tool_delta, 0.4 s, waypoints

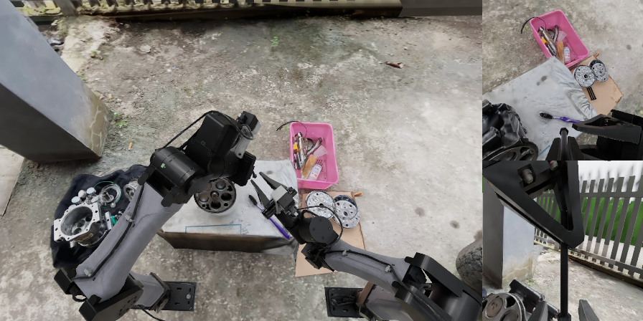R 36 585 237, -64 -27 72, 76 -16 63, 28. L 11 525 261, 51 75 42, 79 -22 -58, 7. Camera 1106, -2 89 45, 100 2 0

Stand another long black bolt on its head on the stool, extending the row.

R403585411476468504501 L490382439527527483493
